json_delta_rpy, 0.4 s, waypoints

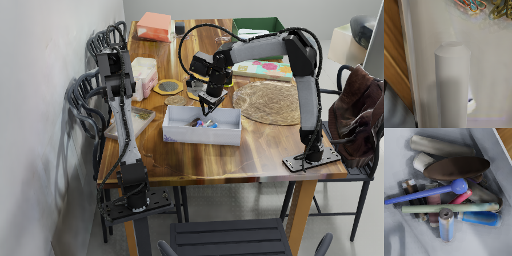R 264 -21 108, 15 16 -98, 56 -83 -4, 30. L 418 281 71, 3 -2 -100, -68 -73 -1, 14. Camera -790 398 873, 76 -26 -60, -33 -95 -1

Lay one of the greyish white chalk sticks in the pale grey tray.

{"right": {"position": {"x": -0.6, "y": 0.2, "z": -0.2}, "rotation": {"roll": 0.3, "pitch": 0.0, "yaw": 0.1}}, "left": {"position": {"x": 4.2, "y": -0.8, "z": 0.1}, "rotation": {"roll": -1.1, "pitch": -1.1, "yaw": 0.1}, "grip": 0.10}}
